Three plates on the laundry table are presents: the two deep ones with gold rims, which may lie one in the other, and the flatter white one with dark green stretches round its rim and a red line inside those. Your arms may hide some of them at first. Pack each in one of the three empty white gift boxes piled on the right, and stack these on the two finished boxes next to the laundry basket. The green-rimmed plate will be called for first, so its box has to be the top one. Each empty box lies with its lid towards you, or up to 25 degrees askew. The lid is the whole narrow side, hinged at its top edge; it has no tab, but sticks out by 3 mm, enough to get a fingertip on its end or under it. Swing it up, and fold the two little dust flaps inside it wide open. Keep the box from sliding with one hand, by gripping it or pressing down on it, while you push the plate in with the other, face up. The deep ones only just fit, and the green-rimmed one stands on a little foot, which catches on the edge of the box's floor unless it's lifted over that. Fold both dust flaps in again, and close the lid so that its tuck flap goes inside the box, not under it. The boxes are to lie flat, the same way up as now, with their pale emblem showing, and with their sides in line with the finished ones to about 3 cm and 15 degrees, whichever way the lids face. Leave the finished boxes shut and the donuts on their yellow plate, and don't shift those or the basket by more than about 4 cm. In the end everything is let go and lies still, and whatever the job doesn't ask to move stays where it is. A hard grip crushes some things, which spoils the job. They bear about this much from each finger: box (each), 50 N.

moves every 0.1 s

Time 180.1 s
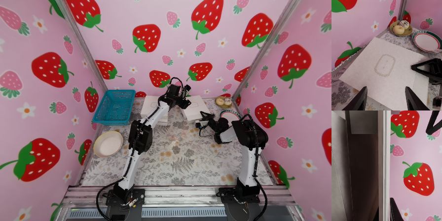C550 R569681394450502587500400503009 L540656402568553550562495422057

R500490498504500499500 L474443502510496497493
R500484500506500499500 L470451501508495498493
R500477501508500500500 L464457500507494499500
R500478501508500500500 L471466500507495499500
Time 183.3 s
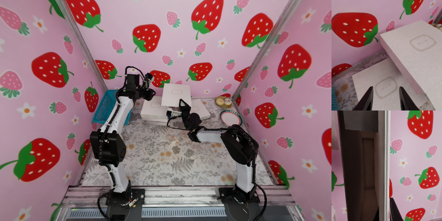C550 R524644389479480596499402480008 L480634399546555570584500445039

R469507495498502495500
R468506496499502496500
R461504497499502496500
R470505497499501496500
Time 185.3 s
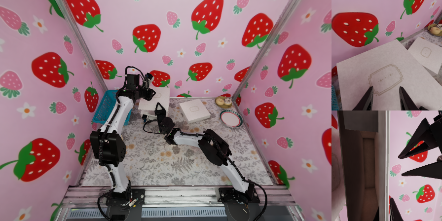C550 R489646384479480596500402480008 L480634400545555570584500445039

R494504499500499495500
R495504499500500495500
R495503499500500496500
R495503499500499496500
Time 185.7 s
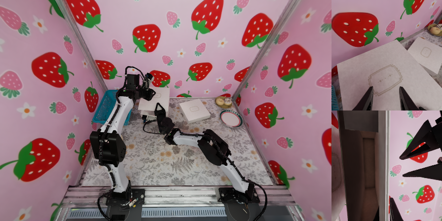C550 R489647384479481596498402480008 L480634400545555570584500445039

R496502499500499496500
R497501499
R497501500
R498500500
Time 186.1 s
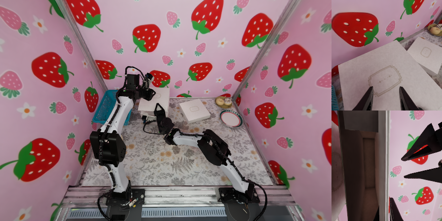C550 R488648384479481596495402480008 L480634400545555570584500446039

hold
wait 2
R499514495 L500501499
R500528490500500501500 L500502498499501500500
R501531490 L500502498
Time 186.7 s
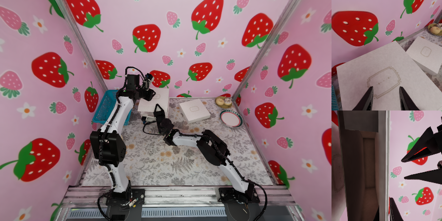C550 R487650383478481596495402480008 L480635399545555570584500445039

R502535492495500500500 L503514502496503502505
R504531496492501499500 L506529506492506505505
R507519499493502501500 L505527507493506504500
R507516499491502501500 L506536512492508506507
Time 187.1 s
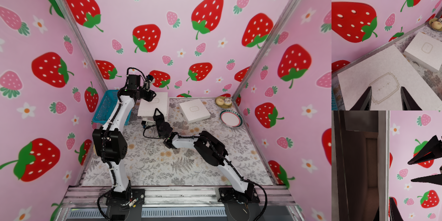C550 R486658381476486596494401484008 L480640400545560566583499444045

R507515498488502502500 L507541512491509507507
R507510498487502503500 L509541518493511507510
R507505497487502502500 L510543519493512507507
R507504497490502500500 L509533512494510505500
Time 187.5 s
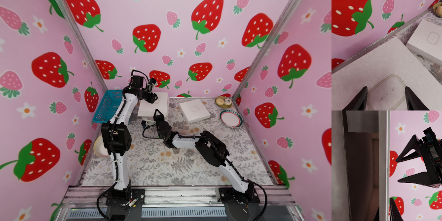C550 R486660381476493597498400493008 L481651406545568558579500439056

R507501497493502500507 L508524506497507503500
R507500497496502501507 L507517502500505501500
R508498497497502501516 L507517501501505501500
R508495496498502501511 L506522500500504500500
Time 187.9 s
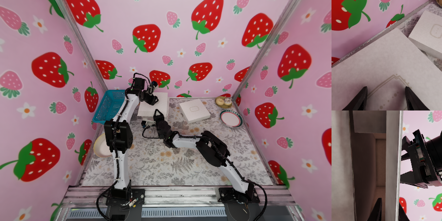C550 R486661381476497597497400496021 L482657407545570555577500436056

R509493492499502502510 L506514500501504500500
R510490488499502502505 L504512499500503500500
R511488485500502503500 L504512499498503501500
R510486483500502503500 L503512498498502501500
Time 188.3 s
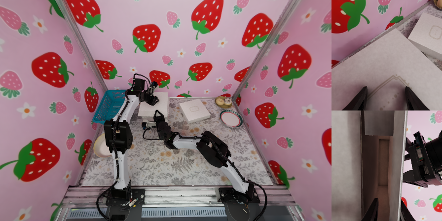C550 R486663379476499597495400497029 L482657407547568556577501436056

R510486483500503504500 L502512498498502502500
R510486485501503504500 L502512498498502502500
R510486489501503504500 L502512498498502502500
R511485490501503504500 L502512498497502501500
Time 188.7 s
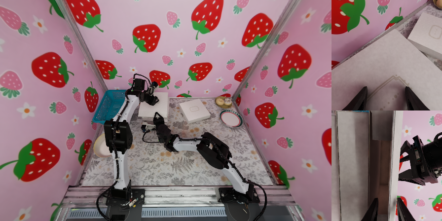C550 R486664375475499597495400498029 L482657407547568556576502435056

R512484491501503504500 L502512498497501501500
R512484490501503504500 L502511498497501501500
R511482493501503505500 L502511498497500501500
R511481495502503505500 L501511498497500501500
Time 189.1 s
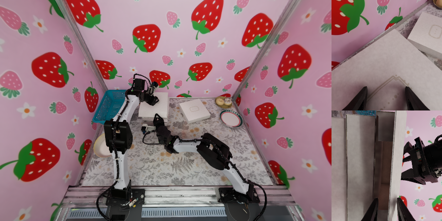C550 R486665373475501597493400499029 L483657407547568556575502434056

R512479497502503506500 L501511498497500500500
R512479498502503506500 L501511498497500500500
R512479498502503506500 L501511498497500500500
R512479498502503506500 L500510498496500501500
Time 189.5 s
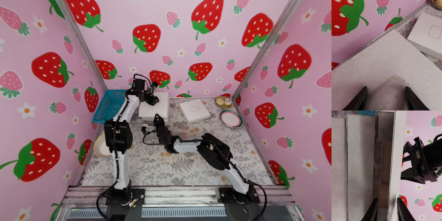C550 R487664373476500597494400499029 L483657407548568556575502434056

R510480498502503506500 L500510498496500501500
R506485499502502504500 L500510497496500501500
R504495500 L500510497496500501500
R502502501 L500510497496500501500
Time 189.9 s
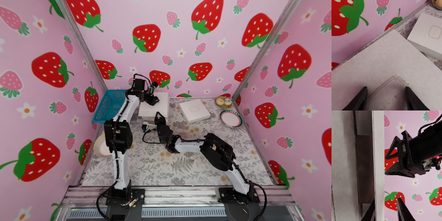C550 R489659372478497597499400497029 L483657407548568556575502434056

R501504501 L500510497496500501500
R500503501 L500510498496500501500
R499503500 L500510497496500501500
R499503500 L500510497496500501500
R499503500 L500510497496500501500
R499503500 L500510497496500501500
R499503500 L500510497496500501500
R499503500 L500510498496500501500
R499503500 L500510498496499501500
R499501499499500499505 L500510497496500501500
R499498498499500498505 L500510497496500501500
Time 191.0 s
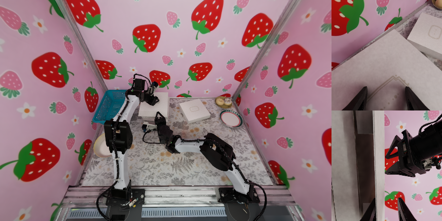C550 R489659372478497597499400497032 L483657407548568556575502434056

R501492497499500498513 L500510497496500501500
R502485495499500498510 L500510497496500501500
R504478495499500499514 L500510497496500501500
R504474495500500500509 L500510497496500501500
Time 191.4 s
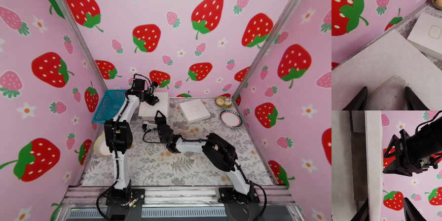C550 R490656372478498597498400497049 L483657407548568556575502434056

R504477497500500500505 L500510497496500501500
R504483499 L500510497496500501500
R505486502 L500510497496500501500
R505487502 L500510497496500501500
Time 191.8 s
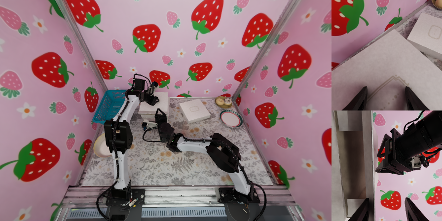C550 R490651371478498597498400497052 L483657407548568556575502434056

R505486504 L500510497496500501500
R506486506 L500510497496500501500
R508487508 L500510497496500501500
R509488510 L500510497496499501500
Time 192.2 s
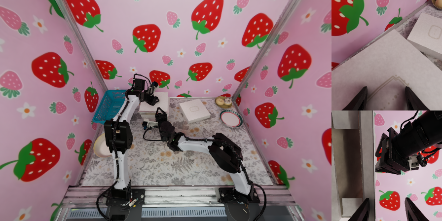C550 R491649372477498597498400497052 L483657407548568556575502434056

R508490509 L500510497496500501500
R507492507 L500510497496500501500
R504493504 L500510497496500501500
R502493502 L500510497496500501500
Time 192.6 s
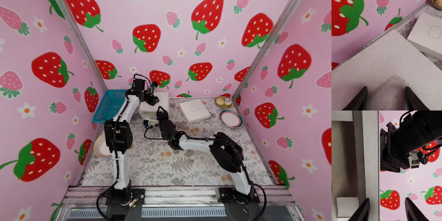C550 R493649373478498598497400497052 L483657407548568556575502434056

R502493502 L499510497496499501500
R502493502 L500510497496500501500
R502493502 L500510497496500501500
R501494502 L500510497496500501500
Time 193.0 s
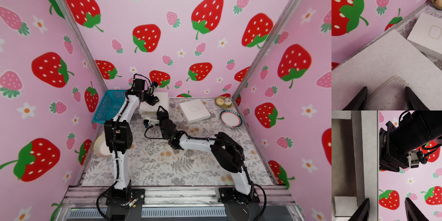C550 R493648374478498598497400498052 L483657407548568556575502434056

R500496501 L500510497496500501500
R499497501 L500510497496500501500
R499498500 L500510497496500501500
R499498500 L500510497496500501500
R499497500 L500510497496500501500
R499497500 L500510497496500501500
R499497500 L500510497496500501500
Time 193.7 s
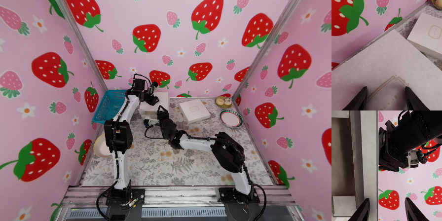C550 R493647374478499598497400498052 L483657407548568556575502434056

R499498500 L500510497496499501500
L500510497496500501500
L499510498496500501500
L499510497496500501500
L500510497496500501500
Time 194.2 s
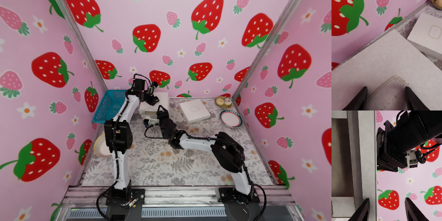C550 R493647374478498598497400498052 L483657407548568556575502434056

R501498492501501502513 L500510497496500501500
R503496483501502503513 L500510497496500501500
R507501471500501501507 L500510497496500501500
R510509460499501499500 L500510497496500501500
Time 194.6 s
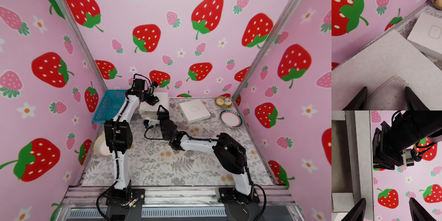C550 R494645370478498597498400497064 L483657407548568556575502434056

R509512467 L500510497496500501500
R513517478493501502500 L499511496495500501500
R518521486487500506500 L499513494494500501500
R524521487482500510496 L499505491493500501500
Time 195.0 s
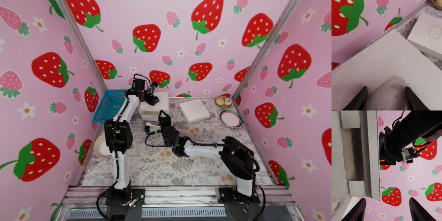C550 R496646361475502597503400503064 L483657407548568556575502434056

R525519486480500513500 L499497489492500502500
R524521488479500515495 L499483493494500501500
R524527490478499515500 L500470496498500500500
R522530492479499512500 L500457494502500497500
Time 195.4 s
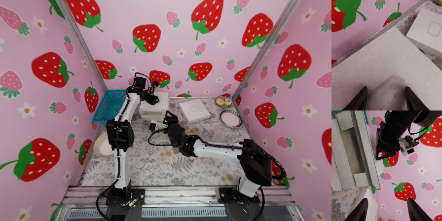C550 R503644358473513595522404519059 L483657406546573551575499434056

R519531494481498510500 L499442493507500494500
R516529494482498508500 L499428494512500492500
R511527495487499504500 L498428499515500492500
R508526495489499501500 L498428501516500491500
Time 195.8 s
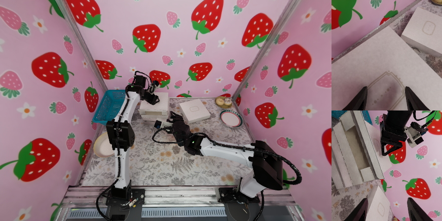C550 R507645357470521593533411531059 L484655404547574548574496433056

R509525495489499502495 L497421492519500490500
R509524496491499501495 L498422493519500490500
R509521497493500500500 L498423494519499491500
R506520497495500498500 L498425502520499492500
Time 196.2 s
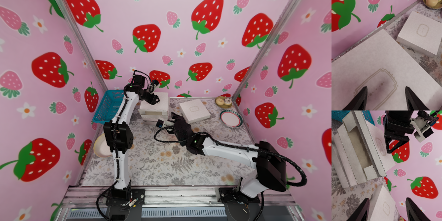C550 R508646357468525591537415536054 L485651401549572549573496432056

R508520497493500500500 L497424495521499490500
R513520497490500503500 L496418486523500488500
R513518498491500502500 L496417487522500489500
R509518497493500500500 L496415497524500490500
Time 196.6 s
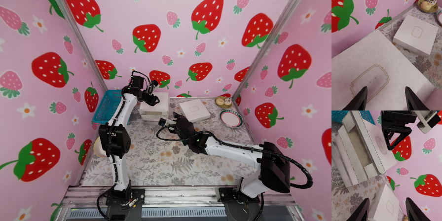C550 R511645357466527590542419540054 L485647396552569551573495432056

R504521496495500498500 L495424504522499492500
R503523496495499497500 L494435503519499492500
R508522497492499500500 L492437487519499491500
R512520497489499503500 L490436472520499489500
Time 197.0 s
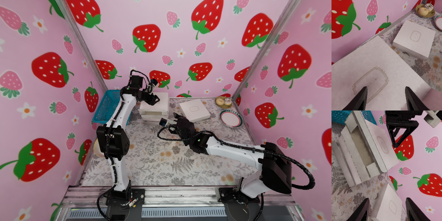C550 R512647356465530589543421544054 L485646394554567552573495432056

R512515499491500503500 L490432475520499490500
R507510498494500502500 L493423491523499491500
R503511497496500500500 L495427505523499492500
R506513497494499502500 L493439491520499491500
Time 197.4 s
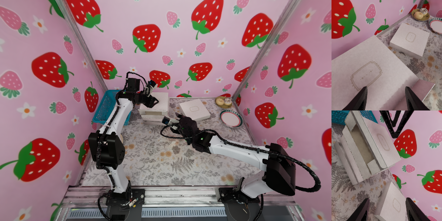C550 R514647356463533587547426548054 L484641389556562555573496432056

R507512498494500502500 L492443485518499491500
R511510499492500505495 L491442471520499490496
R513509499490500507495 L491435467524499488500
R515509499488499509500 L491437461525500487500
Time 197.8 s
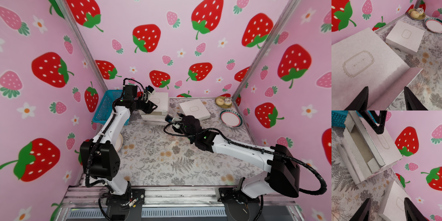C550 R517646357461536585552432552050 L482643377557560556573493432053

R512511498489499507500 L493436473525500489500
R510512498489499507500 L495442476526500489500
R510514497488498507500 L496451474526500488500
R512514498487499509500 L495461466525500488500
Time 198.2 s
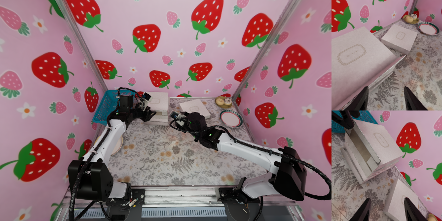C550 R521645357457539582558443558050 L481645366561552560573493432053

R510512498489499506500 L496452478524500489500
R509511498489499507495 L499455486526501489500
R509512497488498507495 L501465490527501488500
R512510499487498509500 L501482484525501488500
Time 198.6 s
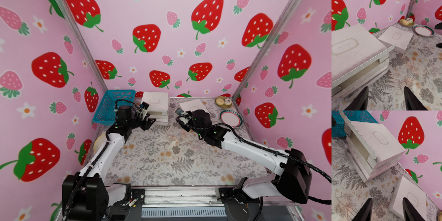C550 R524645358454542578563454562045 L482651357564545563573492432053

R510509498490498507500 L500471490524500490500
R509509498489498508500 L500465499527500489500
R508510497488498508500 L502466505530500489500
R511511498487498509500 L503480503529501488500
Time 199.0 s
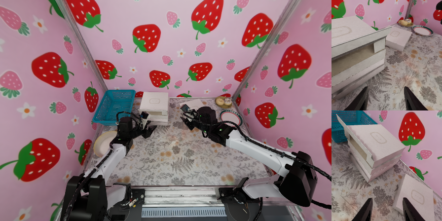C550 R529643359450544574568467566045 L482662353565537566573492432053

R508510498490498507500 L502472505526501490500
R508509497490498507495 L502471512527501489494
R508509497489498508495 L502470516530501489494
R511510498487498509500 L503483515530502488500
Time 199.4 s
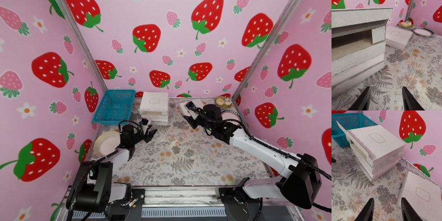C550 R532643360446545571570479568041 L483673353567530568573491432048

R508510498489498507500 L502473513527501490500
R509509498488498509500 L505453527527501492491
R512507499487498511500 L509437542527500494491
R510506499489498509500 L508440539523500495482
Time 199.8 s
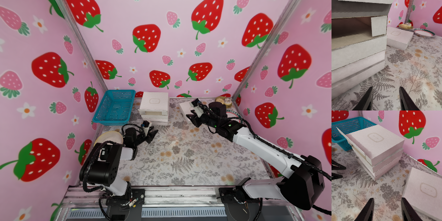C550 R537642361442546567573493568041 L485678358569524569572492431036

R506506498491498506500 L504447532519499495482
R498507496494497503500 L505450529517499495482
R497507497496498501500 L509452533517499496484
R498506499 L512452536517499496489
